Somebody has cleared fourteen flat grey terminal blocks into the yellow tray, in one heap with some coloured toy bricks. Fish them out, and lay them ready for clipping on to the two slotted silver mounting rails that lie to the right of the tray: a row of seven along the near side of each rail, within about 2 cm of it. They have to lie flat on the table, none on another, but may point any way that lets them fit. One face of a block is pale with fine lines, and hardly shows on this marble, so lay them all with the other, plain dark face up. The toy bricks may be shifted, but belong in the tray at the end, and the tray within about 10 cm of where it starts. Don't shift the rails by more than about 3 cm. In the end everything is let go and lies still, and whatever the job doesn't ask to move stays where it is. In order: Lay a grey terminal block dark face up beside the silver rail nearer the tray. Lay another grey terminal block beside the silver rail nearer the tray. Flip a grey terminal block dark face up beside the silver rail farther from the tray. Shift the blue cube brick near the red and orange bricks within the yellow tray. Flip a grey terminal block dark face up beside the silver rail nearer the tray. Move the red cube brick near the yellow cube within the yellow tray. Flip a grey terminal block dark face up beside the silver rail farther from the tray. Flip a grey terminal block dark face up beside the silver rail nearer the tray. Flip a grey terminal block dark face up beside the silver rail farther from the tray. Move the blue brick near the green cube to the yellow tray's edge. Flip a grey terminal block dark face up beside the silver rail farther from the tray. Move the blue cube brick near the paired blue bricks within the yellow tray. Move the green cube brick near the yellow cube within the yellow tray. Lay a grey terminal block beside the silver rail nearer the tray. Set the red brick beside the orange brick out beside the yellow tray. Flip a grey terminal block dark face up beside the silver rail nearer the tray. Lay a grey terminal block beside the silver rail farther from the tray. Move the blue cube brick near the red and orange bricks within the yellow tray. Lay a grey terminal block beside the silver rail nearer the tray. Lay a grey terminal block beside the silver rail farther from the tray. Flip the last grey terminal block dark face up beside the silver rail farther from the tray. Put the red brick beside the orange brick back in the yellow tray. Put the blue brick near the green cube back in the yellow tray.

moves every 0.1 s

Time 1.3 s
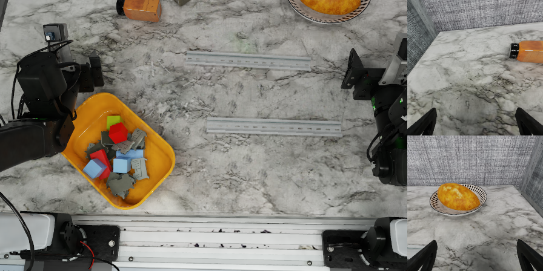C572 R579648343505517598600500495092 L419657351485543589598515509092

L504495491497502502500
L509490483494504504500
L513483472490508507500
L517482465486512510500
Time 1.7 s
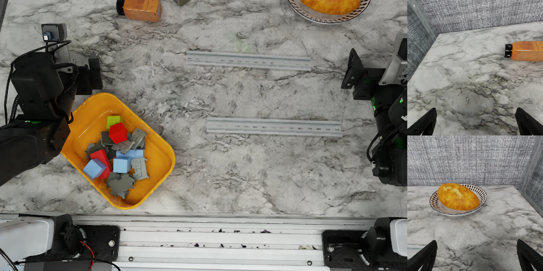C572 R579648343505517598600500495092 L421651346487545588598518505092

L513494470485510509500
L514498469481511511500
L516497467479513512500
L513494472483511510500
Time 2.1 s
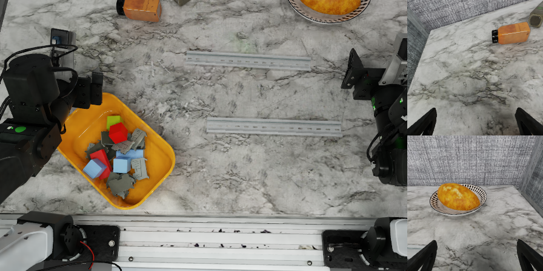C572 R579648343505517598600500495092 L426648337492556583596527492092

L513488468484511510500
L514491464481512511500
L512494469484511510500
L512492466484511511460
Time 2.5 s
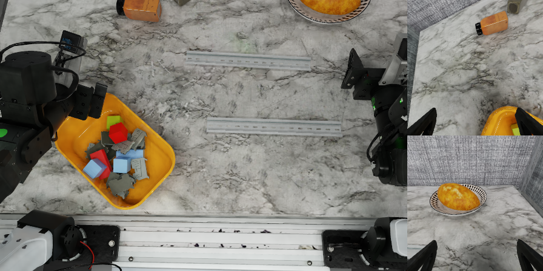C572 R579648343505517598600500495092 L431643329497565576592532476084

L512494461482511512460
L510495466484509511469
L508493464485509512491
L507496460483510513495
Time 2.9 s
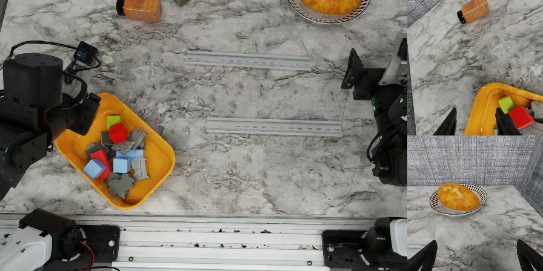C572 R579648343505517598600500495092 L436641319499575566585536461045

L506497466486509511500
L506496463486509512500
L507499459485509513500
L506498466488508511500
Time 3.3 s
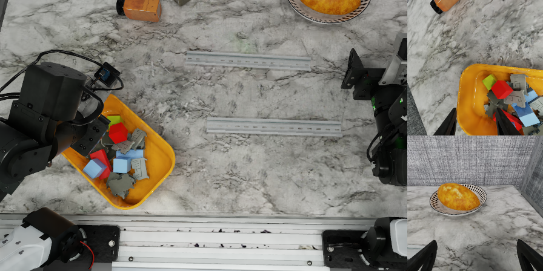C572 R579648343505517598600500495092 L441641308499584555574537444045

L505498465487507511500
L504500462485506513500
L503499468488505511500
L504501466487506511500
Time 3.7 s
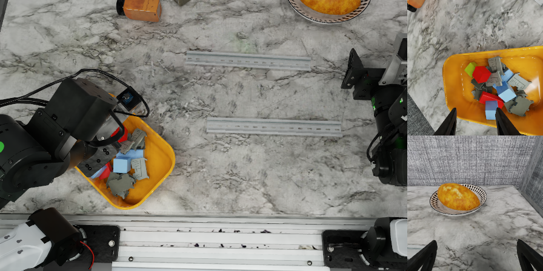C572 R579648343505517598600500495092 L446641298497590544563536432045

L502503462486506513500
L502499468489505511500
L504500467488505511500
L502501466488505512500
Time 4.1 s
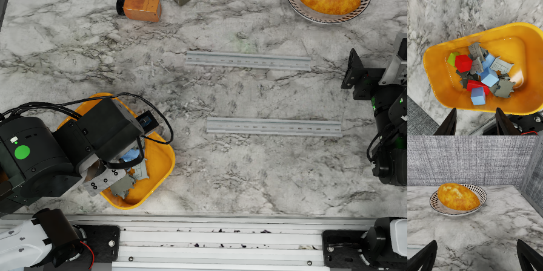C572 R579648343505517598600500495092 L449643288491594534552533422045

L502501470489505510500
L502501471489504509500
L500500474490503508500
L501500476490503508500
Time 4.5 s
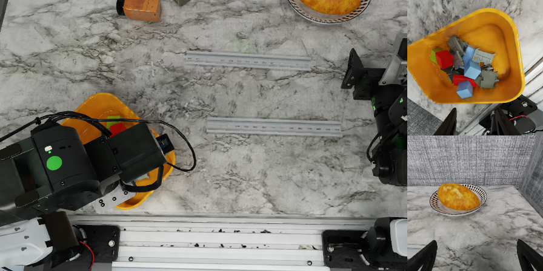C572 R579648343505517598600500495092 L452644281486596525543529415045

L501500478491503507500
L499499482493502507500
L497497486495501505500
L495499491497500504500
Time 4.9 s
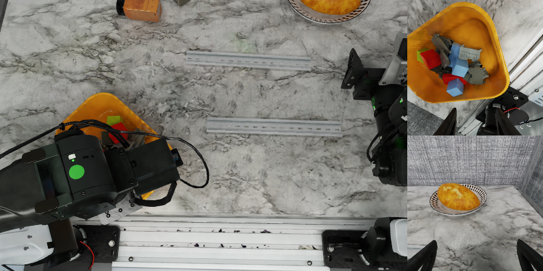C572 R579649343505517598600500495092 L454646276483597520539525411045

L494501495498499503500
L494504496498499503500
L493506496498499503500
L493508497498499504500
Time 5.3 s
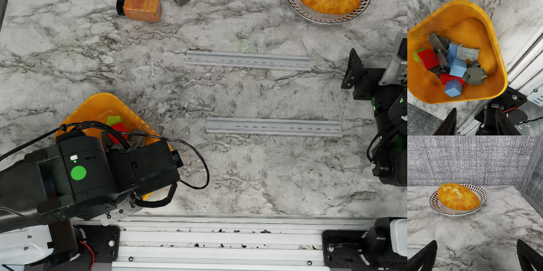C572 R579649343505517598600500495092 L454647275483597519539524411045

L494506497499499503500
L494503498499500503500
L494501498499499503500
L494501498499500503500
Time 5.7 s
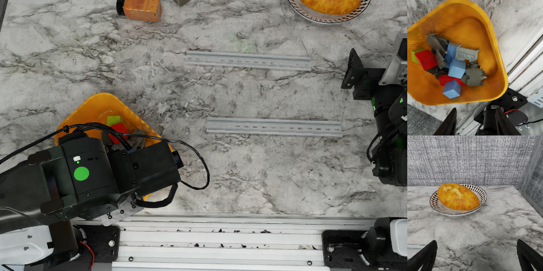C572 R579649343505517598600500495092 L454648275483597519539524411045

L494501497499500503500
L494501497499500503500
L494500498499499503500
L494500498499499503500
L495500498
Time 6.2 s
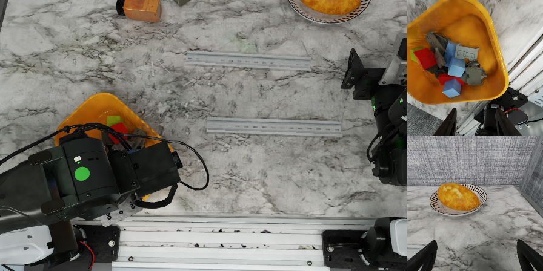C572 R579649343505517598600500495092 L453648275482597519539524411045

L496500499
L497500499
hold
hold
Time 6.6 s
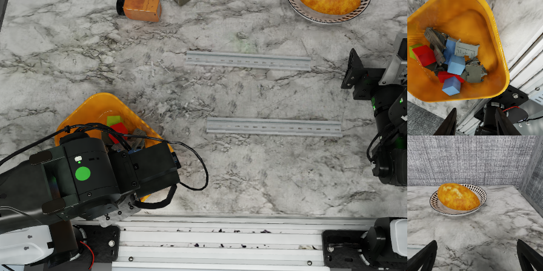C572 R579649343505517598600500495092 L452648275480596518539525411045

hold
hold
L499513504501501499500
L498524507501502498500
L499527509502503496500
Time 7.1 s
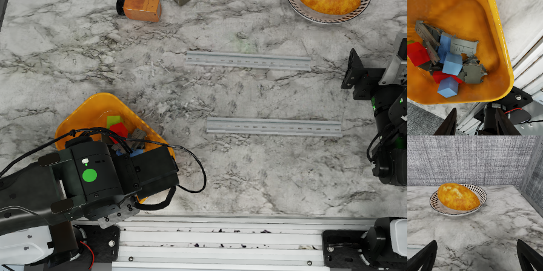C572 R579649343505517598600500495092 L450653274477596516538524411045

L504523512503503493500
L509517514504504492500
L509515513504504492500
L509513512504504493500
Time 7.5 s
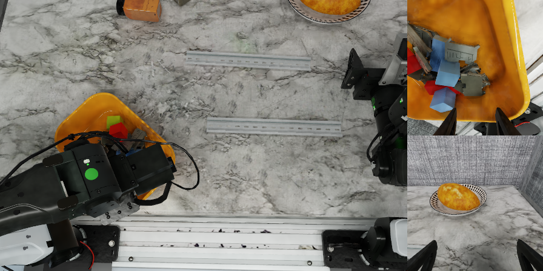C572 R579649343505517598600500495092 L449660276480597517538524411045

L509507510504503494500
L509505510504502495500
L508505509503502496500
L505507509503501497500
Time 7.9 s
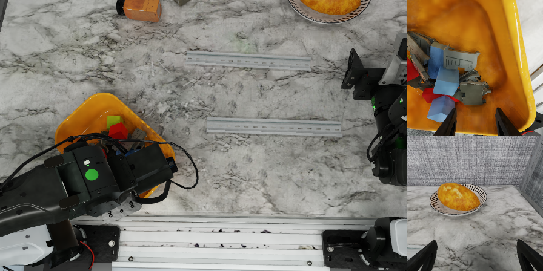C572 R579649343505517598600500495092 L450662277483597518538524410045

L503508508502501497500
L504508508502501497500
L504506507502502498500
L504503506502502498500
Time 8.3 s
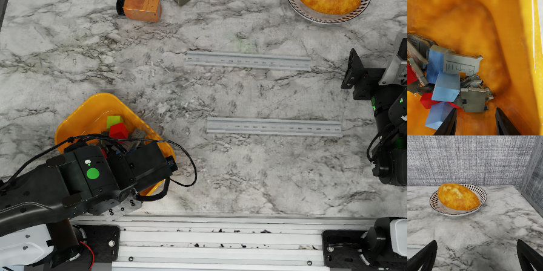C572 R579649343505517598600500495092 L450664278484597519538524411045

L504501505
L503501504
L503500504
L503500504
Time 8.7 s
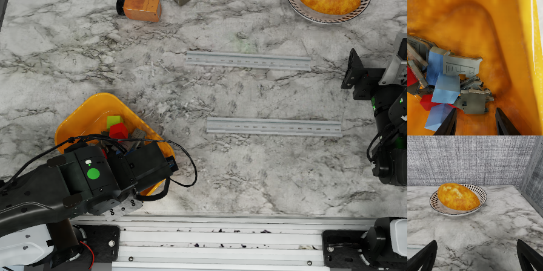C572 R579649343505517598600500495092 L450665278484597520538524411045

L503500504
L502500503
L501500502
hold
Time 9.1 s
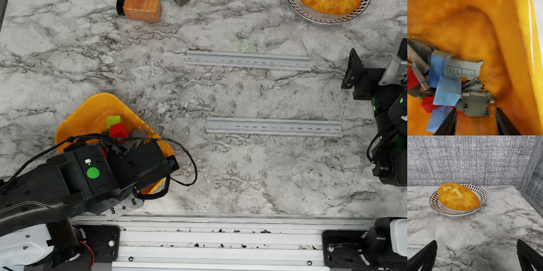C572 R579649343505517598600500495092 L450665279486597520537524410045

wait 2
L499502501
L499505502
L499505502
L500506502
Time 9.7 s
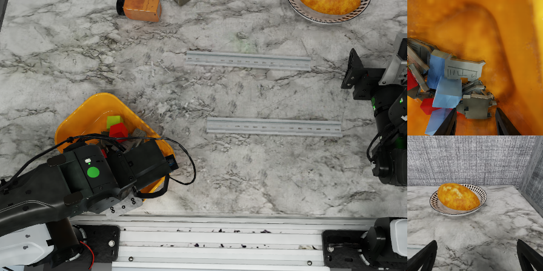C572 R579649343505517598600500495092 L450666280485597521537525411045

L500506502
L500505502
L500503501
L501502500
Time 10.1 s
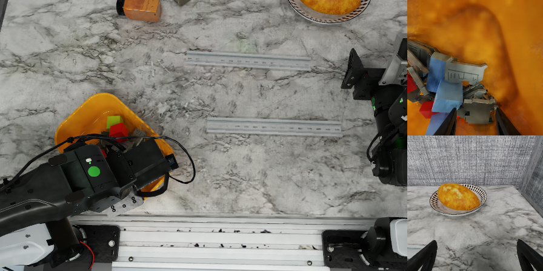C572 R579649343505517598600500495092 L450667280486597521537525411045

hold
hold
hold
hold
L500503499
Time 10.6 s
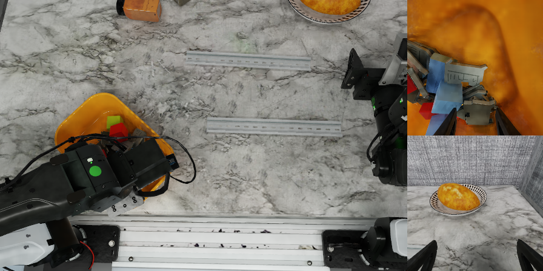C572 R579649343505517598600500495092 L450667280486597521537525411045

L499504500
L499504499
L499503499
L499503499
L498503499
L498503498
L498503498
L498502498
L498502498
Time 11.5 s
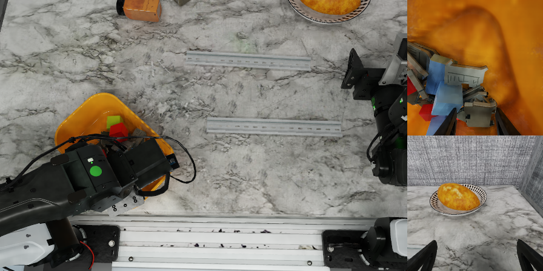C572 R579649343505517598600500495092 L450668281486597521537525411045

L498502498499500501478
L499502498499500500478
L499502498499500500488
L500501499499500500492
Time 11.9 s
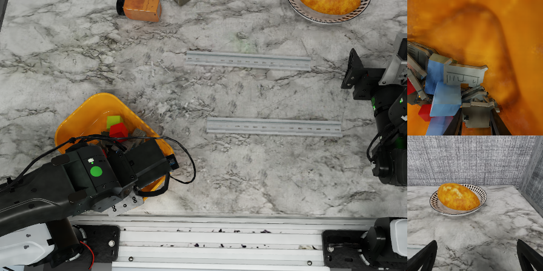C572 R579649343505517598600500495092 L450668281486597521537525411031

L500501499499500500492
L500501499499500500492
L504492499
L507484500
L515472504498493499490
L522462509498486497490
L529458514498479496490
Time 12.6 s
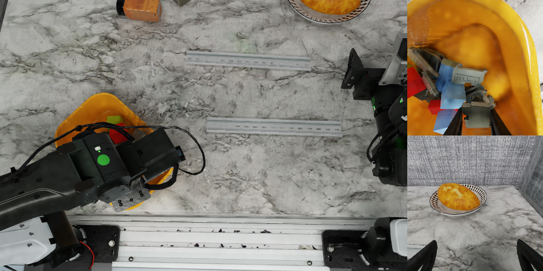C572 R579649343505517598600500495092 L455662282485597518542523412031

L528461514497475496490
L528467514495473497490
L529471514495473497490
L532477515495473497490
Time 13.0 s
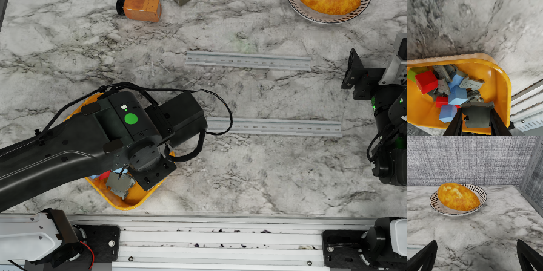C572 R579649343505517598600500495092 L466653288485598510563517424031

L534482516495473497490
L535488517495472497490
L536491518495472497490
L537495518496472497490
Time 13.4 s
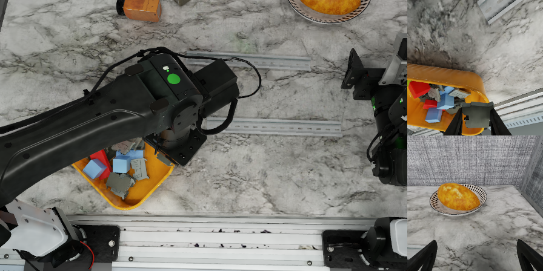C572 R579649343505517598600500495092 L478652295487599501580511442031

L538499518496472496490
L534508515496472496490
L530517513495472497490
L522524510496473497490
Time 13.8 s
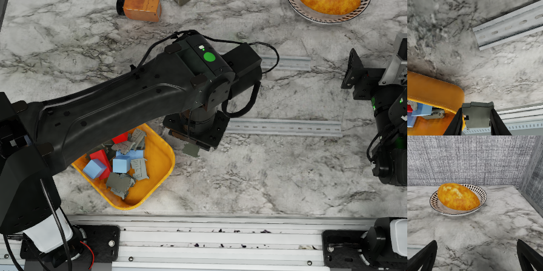C572 R579649343505517598600500495092 L488657299489599492593508463031

L519525509497475496490
L516521508499479495490
L512518505500483496490
L509517503500486497490
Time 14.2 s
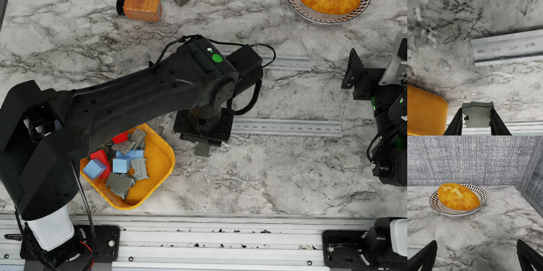C572 R579649343505517598600500495092 L491665300493599487598504481031

L508515503500489498490
L507512503500491498490
L506510504500493498490
L505508503500493499490
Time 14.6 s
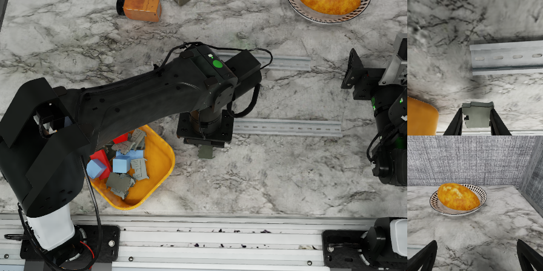C572 R579649343505517598600500495092 L493669300496599486599502488031

L504508503500494499490
L504509502500494500490
L503507502500495500490
L503504502500496500490
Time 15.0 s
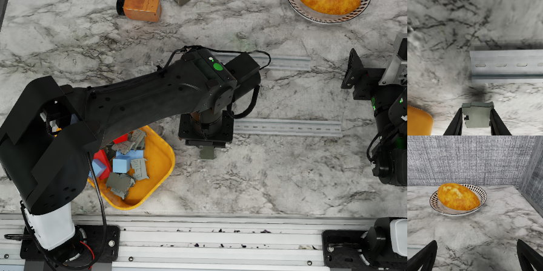C572 R579649343505517598600500495092 L493672301497599486600502492031

L502501502500497500490
L501500502
hold
hold
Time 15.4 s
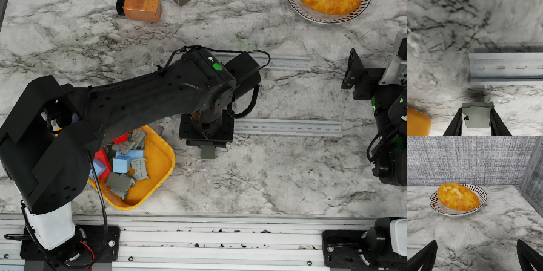C572 R579649343505517598600500495092 L493672301498599486600501493031

hold
hold
L501498501
L501497501
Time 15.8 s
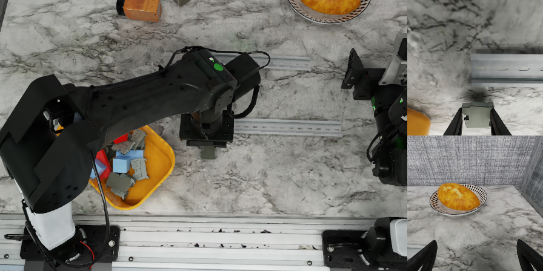C572 R579649343505517598600500495092 L493672301497599486600502495031

L501497501
L501497501
hold
hold
